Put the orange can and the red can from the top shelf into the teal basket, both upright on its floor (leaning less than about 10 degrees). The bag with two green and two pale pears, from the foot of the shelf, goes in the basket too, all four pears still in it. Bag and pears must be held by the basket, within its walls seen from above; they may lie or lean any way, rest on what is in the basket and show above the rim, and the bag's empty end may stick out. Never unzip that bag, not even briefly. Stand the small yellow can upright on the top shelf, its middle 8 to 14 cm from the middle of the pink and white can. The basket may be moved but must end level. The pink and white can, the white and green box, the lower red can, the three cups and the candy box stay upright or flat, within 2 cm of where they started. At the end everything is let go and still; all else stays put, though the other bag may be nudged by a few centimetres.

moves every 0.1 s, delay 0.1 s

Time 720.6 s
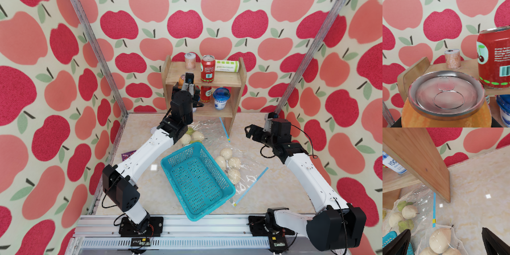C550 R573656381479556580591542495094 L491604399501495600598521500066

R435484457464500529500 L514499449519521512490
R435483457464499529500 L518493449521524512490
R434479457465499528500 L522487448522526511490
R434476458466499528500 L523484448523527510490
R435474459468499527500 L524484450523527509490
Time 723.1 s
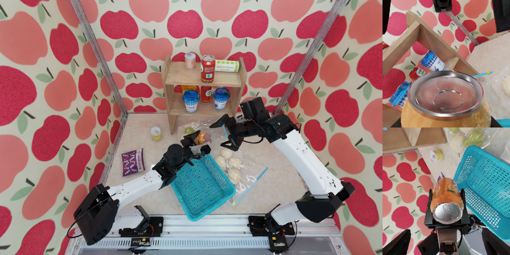C550 R521633355430565530550574455094 L511648364565504576549574454066

hold
L501503500
L501504501
L500504501
L500504501
L500504501
L500504501
L500504501
L500503501
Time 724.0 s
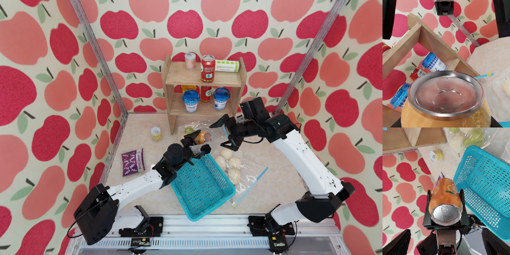C550 R521633355430565530550574455094 L511647364566503575549574454066

L500502500
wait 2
R488508499
R477516498
R470524503
R472527511500504500500
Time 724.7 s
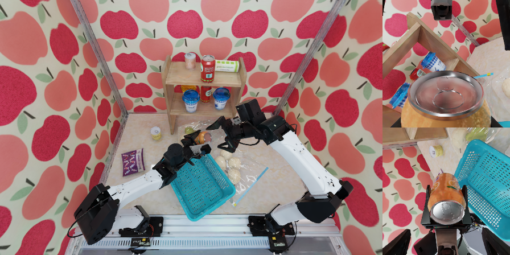C550 R516635353429565527552574457094 L511648364566504575549574454066

R477523518501506501500
R481520518501506501500
R489511514501505501490
R495505511501504501490
R499502507501504501495
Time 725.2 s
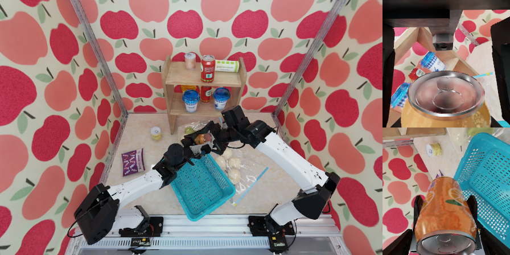C550 R508643356430565528551574456087 L511648364566504575548574453066

R501503505500503500500
R501504504499503500500
R501504503499503500500
R501504503499503500466
R501503502499502500466
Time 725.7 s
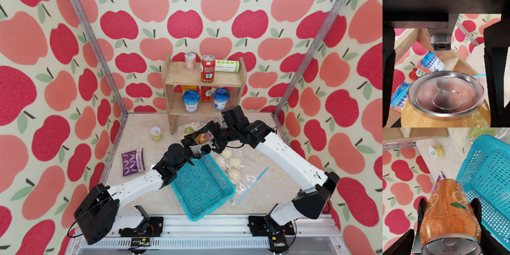C550 R507643357430565530550574456077 L511648364565504576549574453066

R501501500500500500480
R500500500500500500484
R500500500500500500484
R500500500500500500484
L500500499501500500527
L500499499501500500527
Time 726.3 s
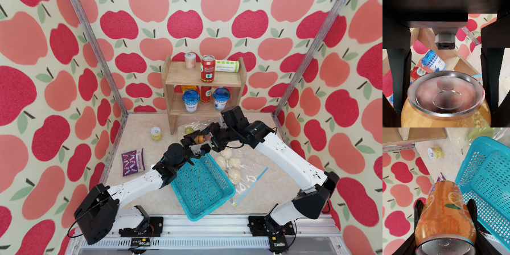C550 R508644357430565530550574455067 L511648365565504576549574454069

L500500499500500500520
R498495501 L501503499
R498494501 L500503499
R498494501 L500503499
R498494501 L490503488
R498494501 L480503476
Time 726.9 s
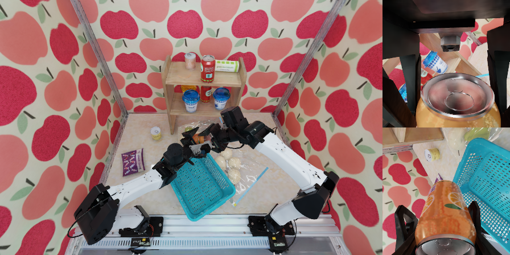C550 R508645357432567530550573453067 L511647365565503576549574455092

R508488500 L470492475496499495494
R520483499 L464485482493498491493
R532487488499502494490 L472471510488496483495
R544497477496505487490 L478459534485493476500
R546510453490506480490 L486452550483492472500
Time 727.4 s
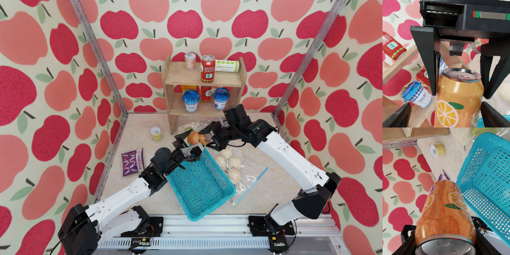C550 R512641358431565532549574454067 L503636358567497574558564449086

R544521429484505476490 L488447558482490470500
R537525418482504475490 L493460556479493471500
R539528423482508474490 L496474557475496473500
R531537444482510471490 L498482560473496475500
R522544462482511468490 L500487563472497477500
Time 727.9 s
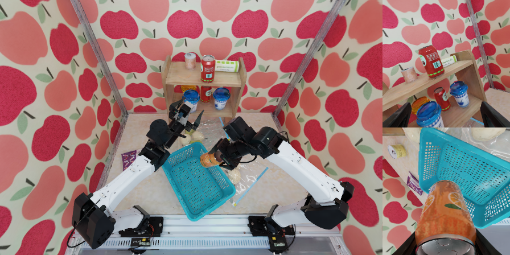C550 R521650333452586518566549442067 L500604376557477579581531451086

R510540485485509473490 L508497566474497483500
R502533500489508478490 L514507569476497489500
R504514504495506487490 L516524563479496497500
R508499500499504493490 L516537555480496502500
R513492497500503496490 L509545540482496505500
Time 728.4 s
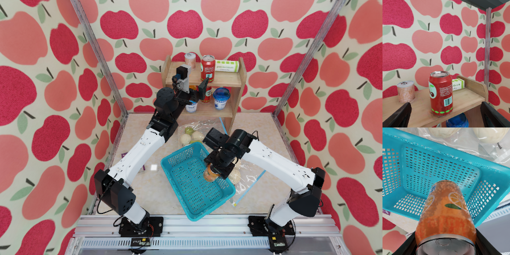C550 R520665329478597505571520433067 L505585395551471581585503447086

R513492496500503496490 L503544529485496506500
R514494495500502496490 L500542522487496506500
R514495495500502496490 L499539520488496506500
R512495495500502497490 L499539520488496507500
R509495496 L499539520488496507500
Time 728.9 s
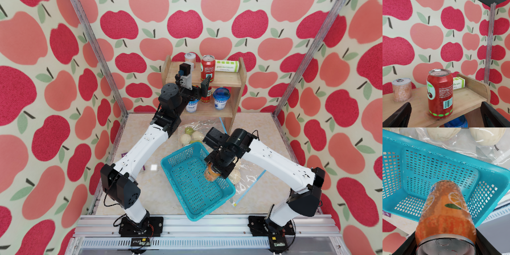C550 R522664329481598506571518432067 L506587398551475582585500447086

R506494497 L500537519489496506500
R503495498 L501530514491497505500
R501497499 L501519507494499504500
L500509502498500502500
L499502500
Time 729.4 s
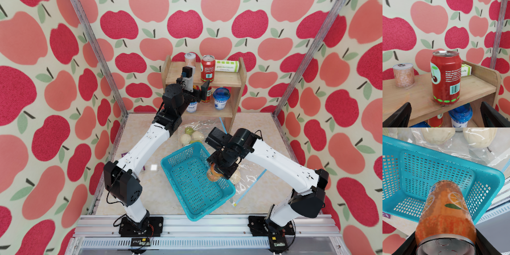C550 R524663328481598506570518431067 L506596403549486586587499450086

R499501501
R499501501
L501499498
L501498498
L500496498
